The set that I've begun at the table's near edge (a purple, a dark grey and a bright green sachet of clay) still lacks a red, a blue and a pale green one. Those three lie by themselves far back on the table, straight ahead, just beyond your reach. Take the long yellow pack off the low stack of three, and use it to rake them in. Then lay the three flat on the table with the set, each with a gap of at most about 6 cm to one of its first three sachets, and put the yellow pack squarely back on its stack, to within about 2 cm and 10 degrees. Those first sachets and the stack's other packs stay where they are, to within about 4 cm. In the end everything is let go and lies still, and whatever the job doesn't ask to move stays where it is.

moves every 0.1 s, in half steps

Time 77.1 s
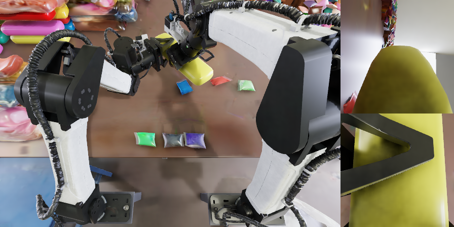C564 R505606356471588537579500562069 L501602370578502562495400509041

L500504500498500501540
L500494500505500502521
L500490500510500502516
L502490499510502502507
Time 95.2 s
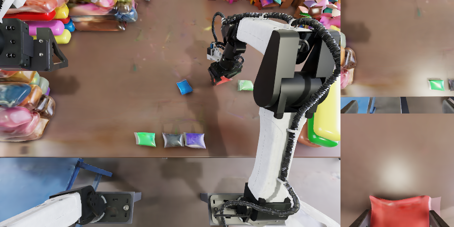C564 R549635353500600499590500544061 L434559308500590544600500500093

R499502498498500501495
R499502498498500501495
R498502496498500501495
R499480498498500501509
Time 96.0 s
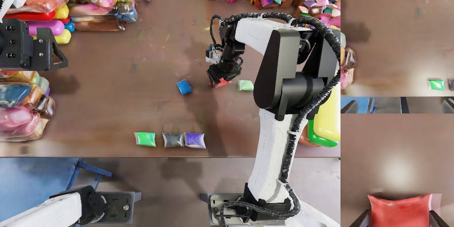C564 R546633347501600495590502543061 L434559308500590544600500500093

R423408452532522512500
R422424468542526514500
R442440493537524514500
R441448496537526514500
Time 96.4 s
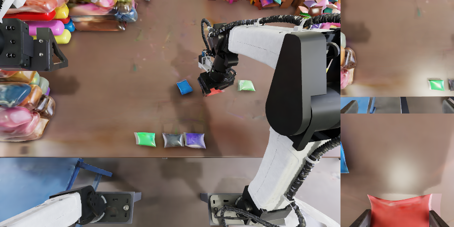C564 R536629336499600502593500537061 L434559308500590544600500500093

R437450496540528515500
R426448479542528516500
R438442493538522516500
R439440501542526516500
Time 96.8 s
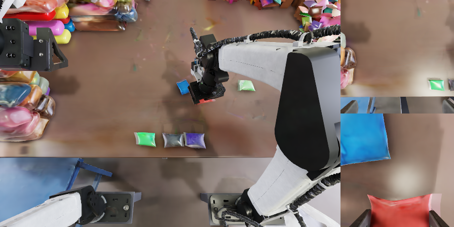C564 R526629328496599510595500531061 L434559308500590544600500500093

R439444501542528516500
R434450482542530516500
R443446495538524516500
R443444500541528517500
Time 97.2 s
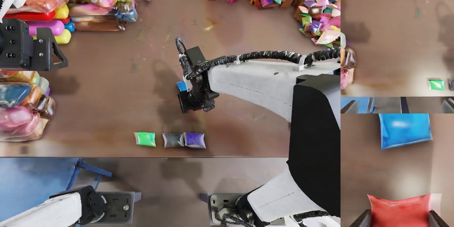C564 R517629320494598519597501524061 L434559308500590544600500500093

R443444500542530516500
R441448487542532516500
R445446494538526516500
R454444506537528518500
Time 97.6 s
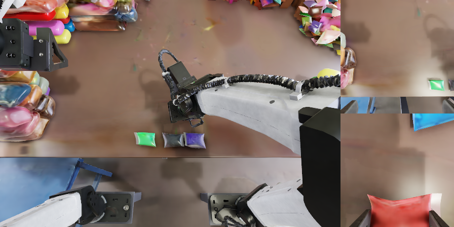C564 R509629313494596528598501517061 L434559308500590544600500500094

R461446511537528518500
R467448509534526517500
R464446508532522516500
R469446514530520517500
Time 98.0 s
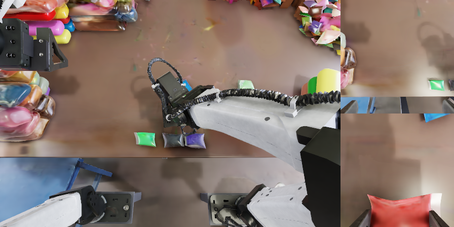C564 R504629310495594535599502511061 L434559308500590544600500500094

R474446516529518515500
R481448515526518514500
R481448515525516515500
R481448515525514515500
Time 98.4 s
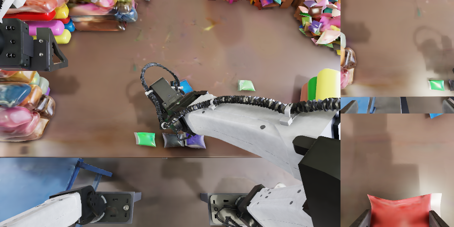C564 R502629308496592538600502507061 L434559308500590544600500500094

R480448514525514515500
R481448517525512515500
R485448520523512516500
R491448524522510514500
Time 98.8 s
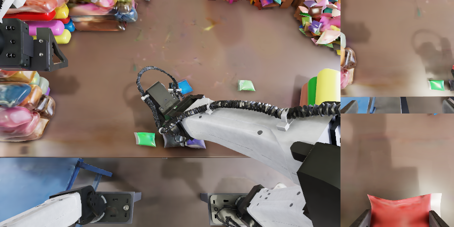C564 R500629307496591540600502505061 L434559308500590544600500500094

R491448524520510515500
R490448522519508513500
R490448522519508513500
R491454519517506512500
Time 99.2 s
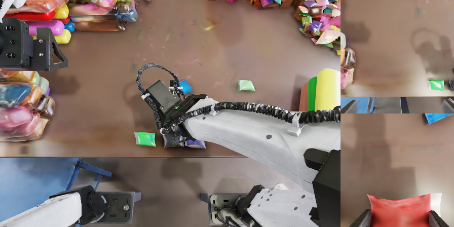C564 R500625309494589545600505503061 L434559308500590544600500500094

R493468514513504509500
R496486506506502504500
hold
hold
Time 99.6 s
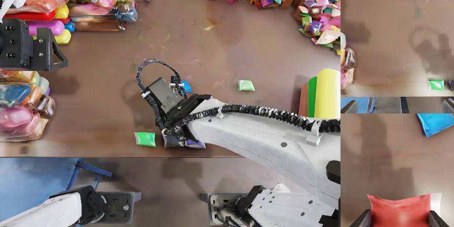C564 R499622310492587549600508501061 L434559308500590544600500500094

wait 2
R500532500
R500562500
R502562499
R498558501
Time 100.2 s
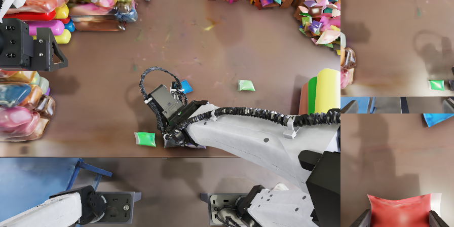C564 R500628309493587548600507501061 L434559308500590544600500500094

R494540505
R493526508
R497522503
R498518501
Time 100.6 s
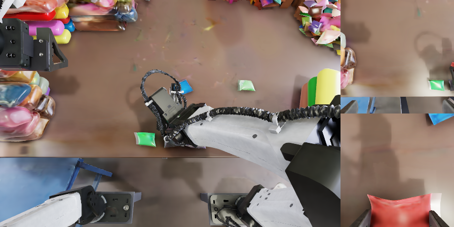C564 R499630310492586550600509501061 L434559308500590544600500500094

R500518500
R503520497497498497524
R503516497497498497524
R501510497497498499513
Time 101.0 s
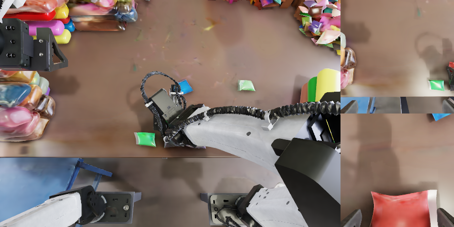C564 R499632310492587549600508501084 L434559308500590544600500500094

hold
hold
hold
R500478500
R500454500
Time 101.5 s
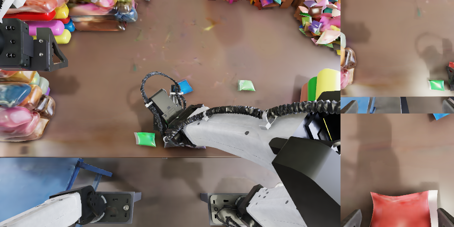C564 R500633310493587549600508501084 L434559308500590544600500500094

R519426509496500500500
R537396523494500501500
R558408535490500502500
R575440534484498499500
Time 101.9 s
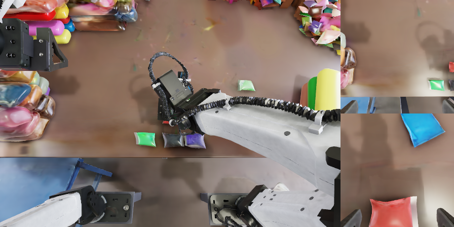C564 R506622316494588548600509498084 L434559308500590544600500500094

R582476522476494496500
R554488504479490497500
R546484510482490499500
R550484517482490499500
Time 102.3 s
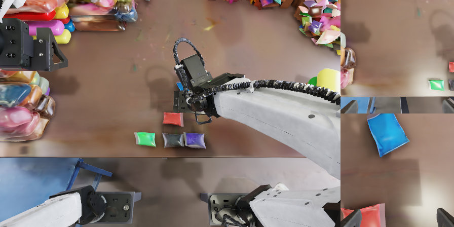C564 R517621319496592540600505497084 L434559308500590544600500500094

R563484528480492500500
R549488521483492501500
R547494516481490502500
R549494515478490501500
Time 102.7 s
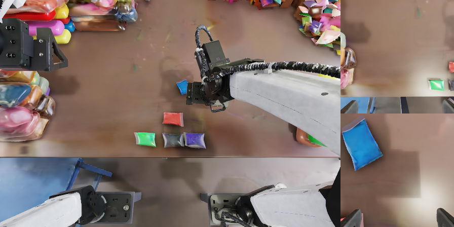C564 R528621325497594534600504496084 L434559308500590544600500500094

R562490525478492501500
R547490516483494501500
R547490512481492502500
R551492512479490503500
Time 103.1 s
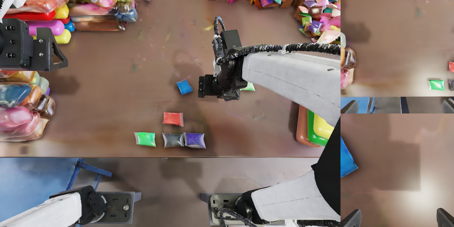C564 R538621330499596528600502495084 L434559308500590544600500500094

R564490524477492504500
R550492513481494502500
R546492510481494502500
R550492508477492504500
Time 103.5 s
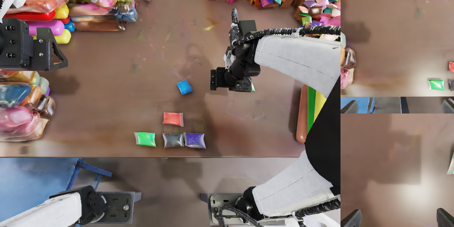C564 R548620335500598521600501495084 L434559308500590544600500500094

R562492520476494505500
R552492509480496505500
R548492504480496505500
R549492502476494505500
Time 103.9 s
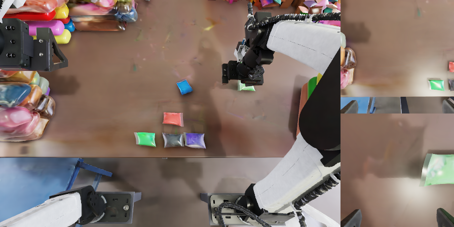C564 R558620341501599515600500495084 L434559308500590544600500500094

R555492514476494505500
R548494504478496505500
R540494491478496505500
R529492487478496505500
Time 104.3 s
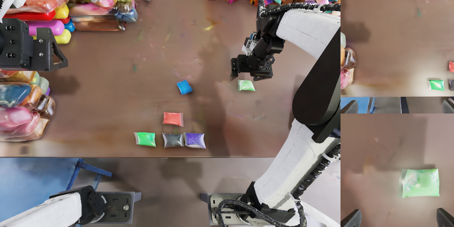C564 R567620346502600510600499495084 L434559308500590544600500500094

R528492494480496505500
R526494490482498504500
R524496485482498504500
R518496481482498504500
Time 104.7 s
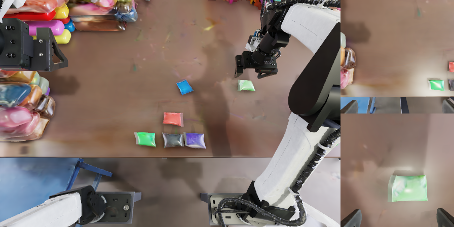C564 R571620349501600506600499496084 L434559308500590544600500500094

R515494484485498505500
R515494484486500504500
R517494484486500504500
R518494485486500504500
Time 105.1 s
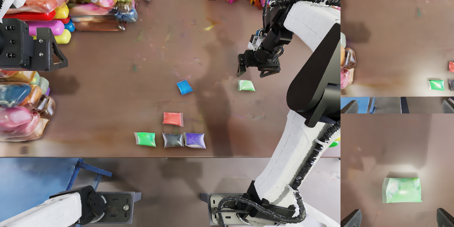C564 R574620350501600504600499496084 L434559308500590544600500500094

R510494484486500504500
R504496480486500504500
R501496478488500503500
R499496478489500505500
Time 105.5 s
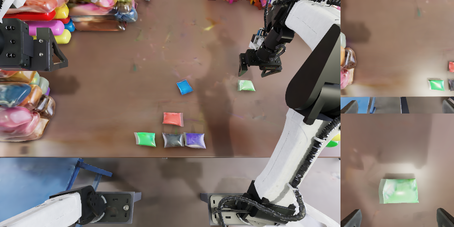C564 R575620350501600503600499496084 L434559308500590544600500500094

R500494480491500504500
R500496480491500504500
R501496482491500504500
R500498487493500503500
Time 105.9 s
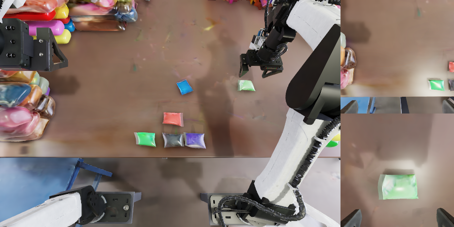C564 R575620348500600500600500496084 L434559308500590544600500500094

R500498491
R498500495
hold
hold
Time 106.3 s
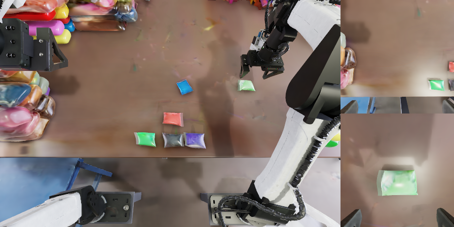C564 R575619347500600498600500496084 L434559308500590544600500500094

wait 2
R499530503
R499560503502496499500
R499560503
R498576505
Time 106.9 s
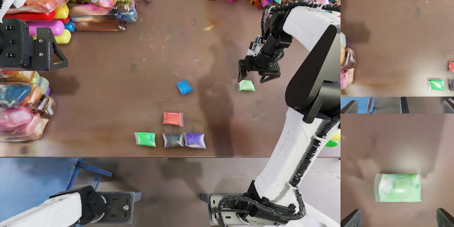C564 R575625346500600496600500497084 L434559308500590544600500500094

R500582515506496499500
R501564513506498499500
R501544513
R501520513506498499500
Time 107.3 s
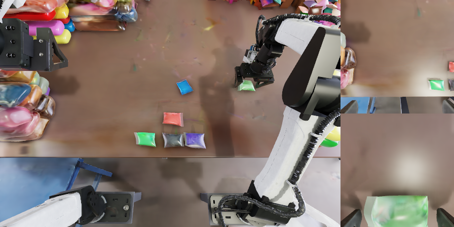C564 R575634347500600496600500498084 L434559308500590544600500500094

R501508511506498499495
R499508507504500500495
R498508505504500500495
R499508503502500499495
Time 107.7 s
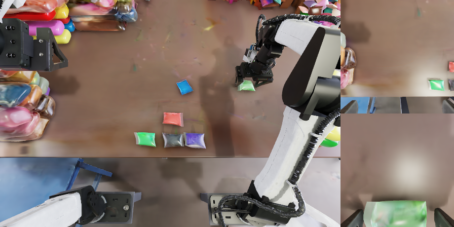C564 R576634348500600498600500498077 L434559308500590544600500500094

R497506499502500499495
R498502501502500499495
R497500499500500500495
R498500496500500500495
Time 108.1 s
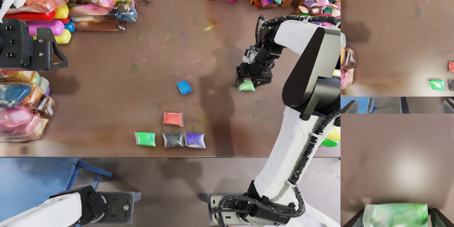C564 R575635348500600498600500498070 L434559308500590544600500500094

R498500496500500500495
R498500496500500500495
R498500495498500501495
R498500496498500501495
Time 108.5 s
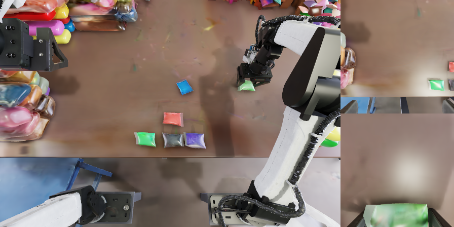C564 R575635348500600499600500498063 L434559308500590544600500500094

R498500496498500501495
R499500498500500500495
R499500498500500500495
R499500498500500500495
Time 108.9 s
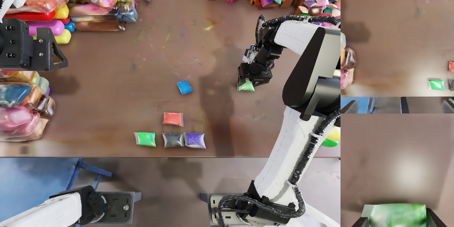C564 R575635348500600499600500498056 L434559308500590544600500500094

R499500498498500501495
R499500498498500501495
R499500498498500501495
R499500498498500501495
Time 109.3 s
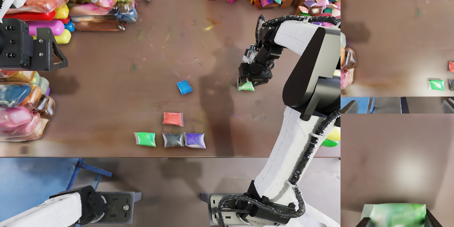C564 R575635348500600499600500498050 L434559308500590544600500500094

R499500498498500501495
R499500498498500501495
R499500498498500501495
R499500498500500500509
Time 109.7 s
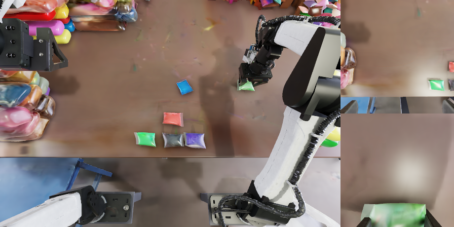C564 R575635348500600499600500498049 L434559308500590544600500500094

R499476498
R499454498
R476428480
R453402469
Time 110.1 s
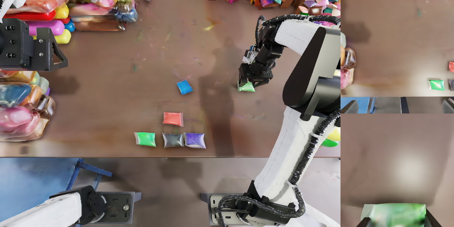C564 R575633346499600496600501499049 L434559308500590544600500500094

R436408457
R422420450508500498500
R419444449508500498500
R448466469508504498500
